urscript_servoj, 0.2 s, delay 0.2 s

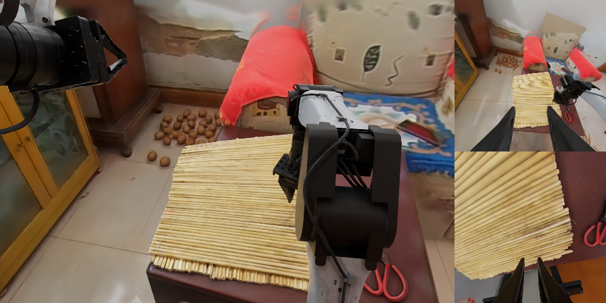R joints 4 117 102 -75 0 24, 389 -154 114, -1 0 -100, -35 -94 1, 21. L joints -8 62 103 -67 1 -17, 258 142 462, 89 -14 -44, -2 -96 26, 50. Camera -97 -87 631, 76 14 -63, 18 -98 0
servoj([0.0704, 2.0441, 1.7760, -1.3155, 0.0044, 0.4230]) # right
rq_move(198) # right
servoj([-0.1370, 1.0787, 1.7984, -1.1704, 0.0200, -0.2899]) # left
rq_move(121) # left

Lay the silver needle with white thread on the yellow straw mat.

servoj([0.0755, 2.0102, 1.7715, -1.3523, 0.0025, 0.4286]) # right
rq_move(195) # right
